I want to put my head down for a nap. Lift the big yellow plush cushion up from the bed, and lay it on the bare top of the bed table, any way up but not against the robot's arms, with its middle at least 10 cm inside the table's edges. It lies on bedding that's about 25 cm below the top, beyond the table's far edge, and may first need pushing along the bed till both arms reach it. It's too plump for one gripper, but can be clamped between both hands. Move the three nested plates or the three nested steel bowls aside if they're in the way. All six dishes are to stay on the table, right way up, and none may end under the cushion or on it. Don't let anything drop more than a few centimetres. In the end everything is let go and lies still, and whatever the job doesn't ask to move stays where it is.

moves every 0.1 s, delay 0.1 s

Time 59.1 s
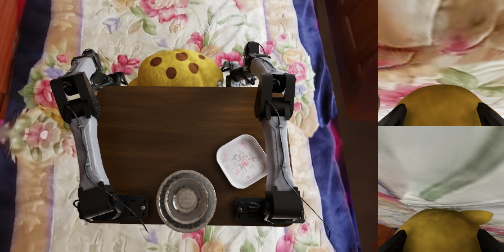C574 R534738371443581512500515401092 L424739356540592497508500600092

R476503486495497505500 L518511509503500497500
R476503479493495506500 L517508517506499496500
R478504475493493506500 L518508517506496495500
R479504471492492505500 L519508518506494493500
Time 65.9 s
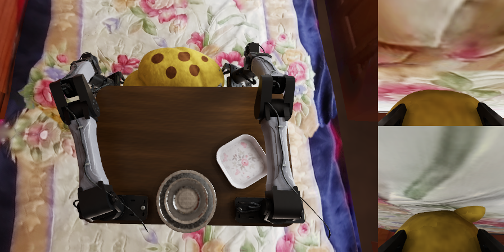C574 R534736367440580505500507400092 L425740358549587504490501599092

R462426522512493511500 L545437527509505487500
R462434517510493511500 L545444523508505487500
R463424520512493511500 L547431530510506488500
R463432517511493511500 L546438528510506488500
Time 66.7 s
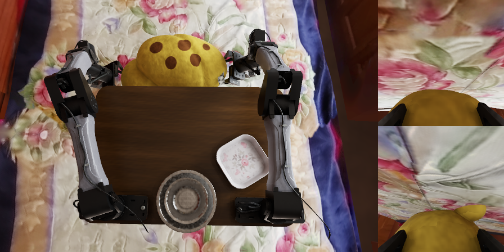C574 R535723374440579512500515401092 L426728365548587510491494599092

R463428517513492510500 L546435529512507488500
R463434514512492510500 L545439526511507488500
R463439512511492510500 L545441525511507488500
R462446509510492510500 L544444524510507488500
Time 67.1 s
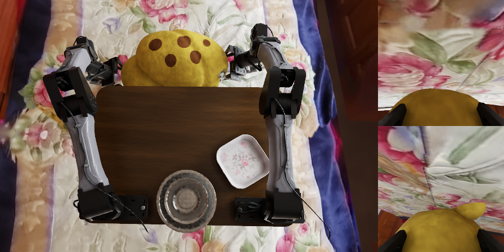C574 R535717377440578516500519402092 L427724367548587512491491599092

R463435512512492510500 L544432529513507488500
R463439511511492510500 L544435527513507488500
R463440512512492510500 L544436527513507488500
R462444510511491510500 L543440525512507488500
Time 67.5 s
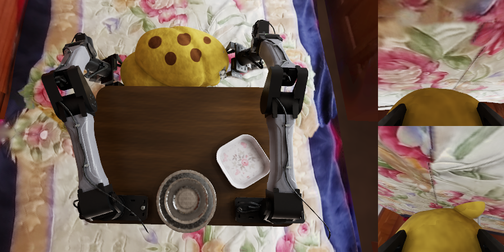C574 R535713378440578517499521402092 L427720369548587514491489599092

R463431515514491510500 L545430529514507488500
R463435513513491509500 L545436527513507488500
R463436513513491509500 L545438526513507488500
R463438512512491509500 L544441524512507488500
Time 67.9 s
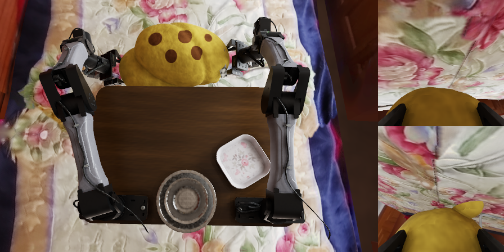C574 R535710380439577519499523403092 L427716371548586516491486599092

R462441510512491509500 L544445522511507488500
R463425514514491509500 L544429526513507488500
R463427513514491509500 L544430526513507489500
R464432511513491509500 L543435524512507489500
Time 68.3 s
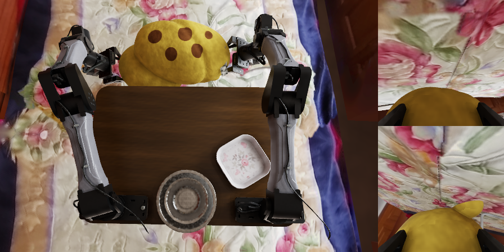C574 R536706381439577521499526403092 L427712373547586518492484598092

R464445507511491509500 L542446520511507488500
R464439507511491509500 L543440520511508488500
R464427505512491509500 L542427518512508488500
R464428505511491509500 L542429517512508488500
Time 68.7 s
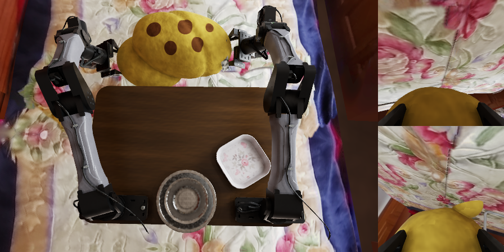C574 R536699384439575525499531405092 L428705376547586522492480598092

R464433504511491509500 L542437515511508488500
R463428503511491509500 L542430514512508488500
R463439500509491508500 L542441511510508488500
R462432495508491508500 L540434506509507488500
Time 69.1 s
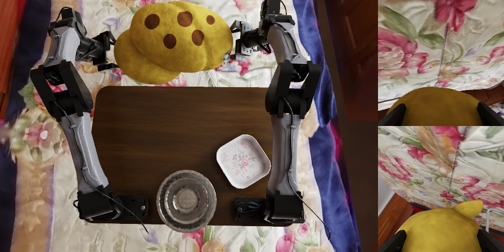C574 R536690386439574528499534406092 L428696378546585525492476597092

R462437496508491508500 L540439506509507488500
R460429492508490508500 L539432502509507488500
R461439492507490508500 L539443502508507488500
R458438484505490508500 L537443491505507487500
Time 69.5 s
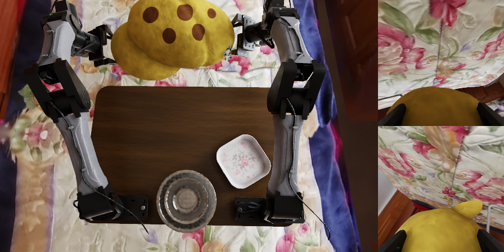C574 R536682386439574529499536407092 L427687378546585527492473596092

R456435476503489508500 L534441482503506487500
R456442477503489508500 L534448484503506486500
R454442473503489508500 L531447479503506486500
R451446468502488508500 L528450473502505486500
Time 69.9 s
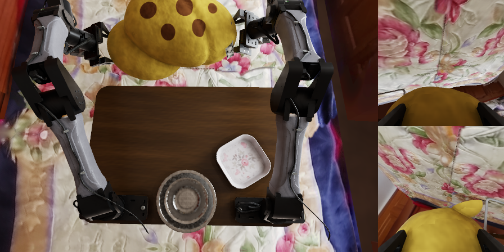C574 R535673382439574528499534406092 L427679373546585526491475596092

R452455471502488508500 L528459477501505486500
R451456476503488508500 L528459482503505487500
R451457473503488508500 L526461478503505487500
R450458463500488508500 L524462466501504487500
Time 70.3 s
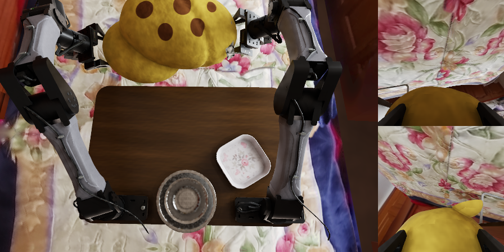C574 R534668377438575524501531405092 L426674366546585524489479597092

R450457462500488508500 L523461468501504487500
R449456461501488508500 L521462467502503487500
R450461458499488508500 L520468463500503487500
R452467459499488508500 L522472464500503487500
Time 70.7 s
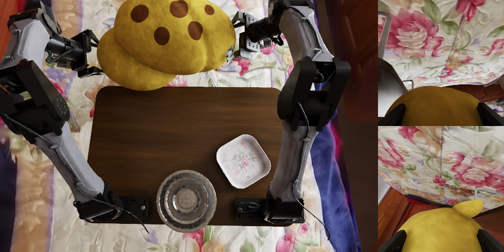C574 R532664369438576520503527404092 L424670355547586521487483598092

R453468459499488508500 L521472464501502488500
R454469457499488508500 L521473461501502488500
R455469458499488507500 L521474464501502488500
R454470458500489507500 L519476465501502488500
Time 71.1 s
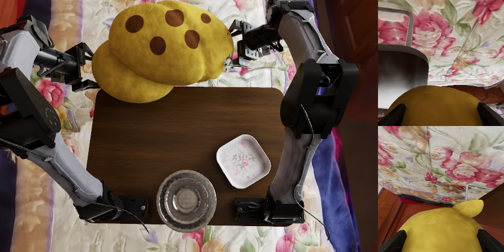C574 R529663359437577514506522403092 L422668342548586518483489598092

R455472456499489507500 L519478463501501488500
R457475456498489507500 L520480463500501488500
R456477456498489508500 L519480461500501489500
R457478455498489508500 L519481461500500489500
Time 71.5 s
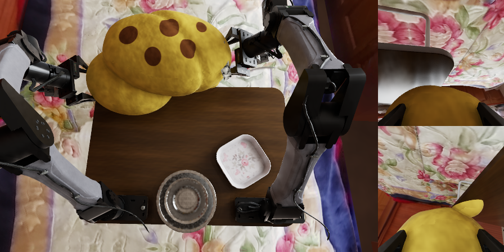C574 R526661351438578509509519402092 L420667330548586517480492598092

R459480455498489508500 L520483462500501488500
R459480455498489507500 L519483461500500488500
R459481454498489507500 L519484459500500487500
R460482455498490507500 L519485461500500487500
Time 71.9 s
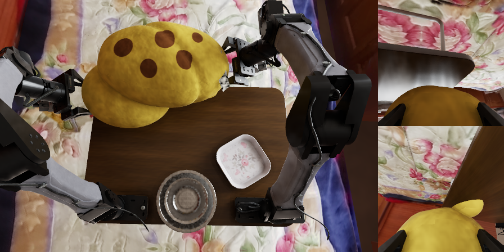C574 R524661342438578505512515402092 L418666318547587515477495597092

R461484454497490507500 L520486460500500487500
R462486453497490507500 L520487458499499487500
R464487455497490507500 L521487460499499486500
R465490454496491507500 L520490458499499487500
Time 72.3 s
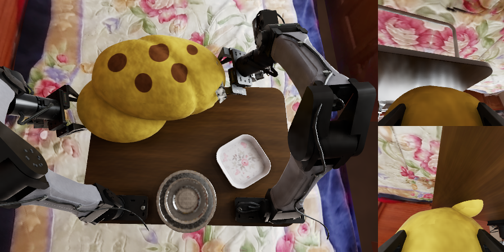C574 R521661333439579500516512402092 L416667305547587514474498597092

R467493454496491506500 L520492458499499487500
R469494456496492506500 L521493460498499487500
R472500457496492504500 L519499461498499488500
R474505460497493503500 L518503463498499488500
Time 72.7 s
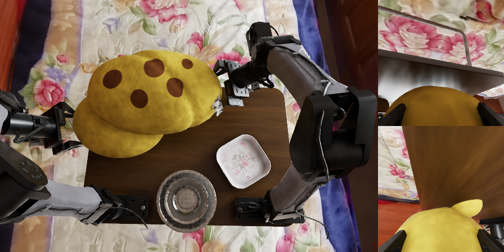C574 R518664324439579496519509402092 L414669293546588513471500596092

R476503465497493504500 L519502469499499488500
R478506472499494504500 L519505478500499489500
R480506479500494504500 L519506485502499489500
R481508480500495504500 L519508486502499490500
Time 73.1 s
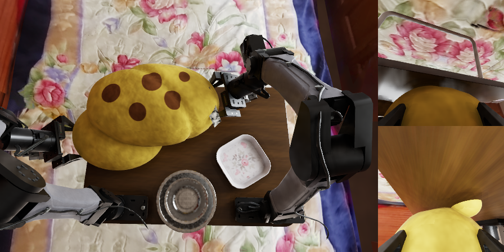C574 R516669317441580491521505402092 L413674285546588511470504595092

R481503483500495504500 L519504489501500489500
R482504484500495503500 L517506492501500491500
R484505485500495503500 L515507494501500492500
R485506484499495502500 L514509494501500492500
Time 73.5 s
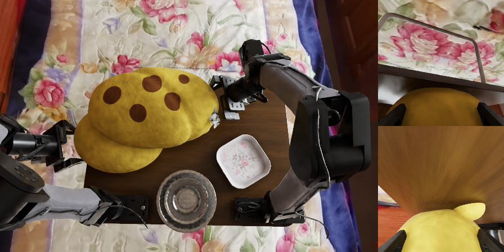C574 R516672317441580493521506402092 L413676283546588512469503595093

R486508484499495502500 L513510494501500492500
R487509483498495501500 L512511494500500492500
R488511483498495501500 L511513494500500493500
R488512483497495500500 L511515493499500493500
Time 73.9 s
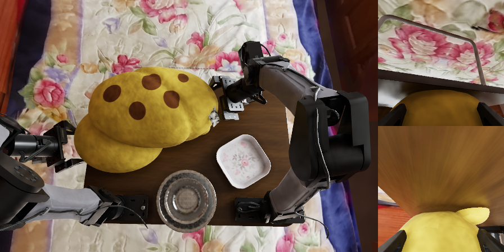C574 R516673317441581494521508403092 L412677283546588513470501595093

R488510484497495501500 L512513492498500493500
R488509485497496501500 L513510491498500492500
R489508485497496501500 L513508491497500492500
R489508484497496501500 L514507490497499492500
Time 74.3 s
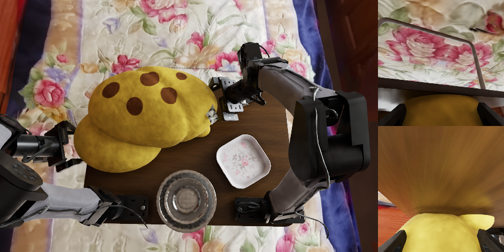C574 R516674317442581494521509403092 L412679284545588514470500595093

R489507485497496501500 L514506490497499492500
R489507485497496501500 L514506490497500492500
R489505486496496501500 L514505491497500492500
R490504486496496502500 L513504492497500492500
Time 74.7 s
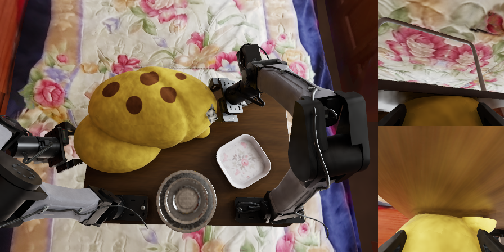C574 R516675316442581494522509403092 L412680283545588515470500595093

R490504486496496502500 L513504492497500492500
R490504486496496502500 L513503492497500493500
R490504486496496502500 L513503492497500493500
R490504486496496502500 L513503491497500493500
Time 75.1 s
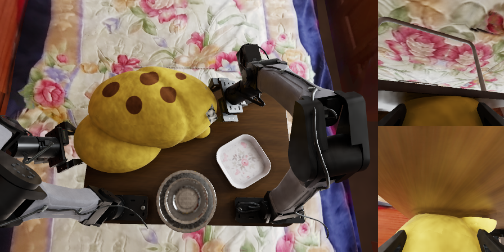C574 R516675316442581494522509403092 L412680283546588515469500595093

R490504486496496502500 L513503491497500493500
R490504486496496502500 L513503491497500493500
R490504486496496502500 L513503491497500493500
R490504486496496502500 L513503491497500493500
R498502491496496501500 L505501491497500494500
R506499496497497501500 L496499491497500494500
R515495501497497500500 L486495491497500496500
R524491505497498500500 L478490492497501498500
R529478508497499499500 L473477491499501502500
R533467511 L471467490501501505500
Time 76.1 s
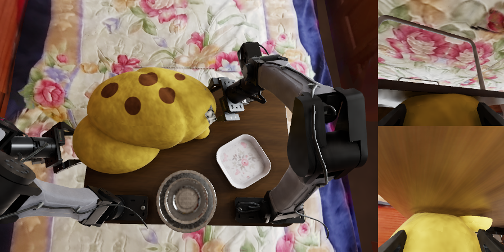C574 R517673317441580491526508404092 L409678283549586515470500595093

R535454508498502497500 L472454487502500508500
R536446502497502497500 L472442484504500510500
R536443499496502497500 L472436484505501512500
R535442496496502497500 L474438483504501512500
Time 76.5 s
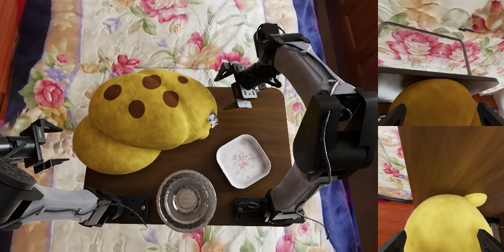C574 R524660322441580492526510404092 L401666283544587522469491595093

R527459492496502497500 L485460484500501508500
R520477488495502497500 L493479486498501504500
R515491487495502497500 L497491487496501502500
R514493492497502497500 L493494489497500503500
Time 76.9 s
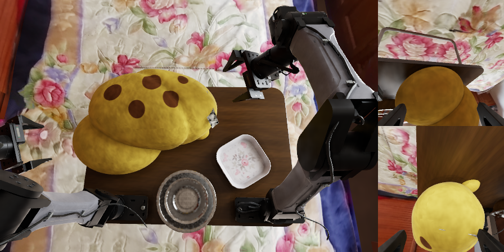C574 R528650323440580490527508404092 L398654281539588526471485594093

R514493496499502497500 L491494490497499504500
R514493497500503497500 L490495491497499505500
R513493499500503497500 L490496492497499505500
R510494500501502497500 L493497494498500504500
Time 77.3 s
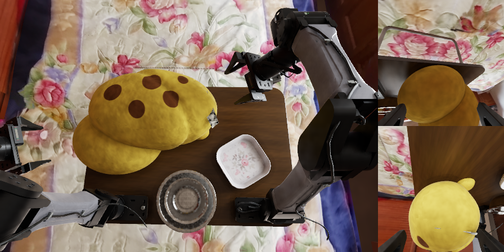C574 R529649321440579488526505404092 L397653280539588525470486594093

R506495500502501497500 L496498496498500503500
R504497500502500497500 L498498498
R503500500
R502502500
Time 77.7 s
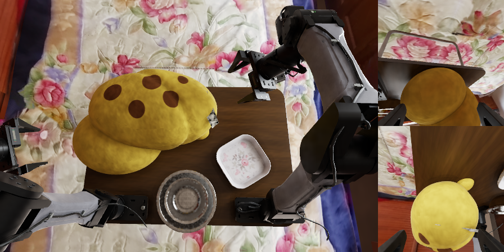C574 R531647321442581490525507403092 L396653279537590524471487595093

R501502501
R500502501
hold
hold
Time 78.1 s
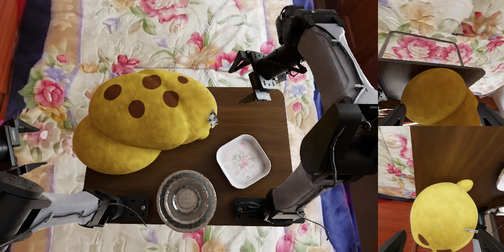C574 R532647321443581490525506403092 L396653279536590523471487595093

hold
hold
hold
hold
